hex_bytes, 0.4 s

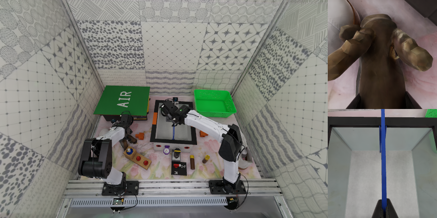R 81 702 516, 5 77 64, 100 -2 -6, 5. L -274 836 449, -35 86 37, 70 -2 72, 49. Camera 886, 2 77 63, 100 -2 0

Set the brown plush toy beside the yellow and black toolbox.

7B1806868800800800FFF800800800800800800DEA
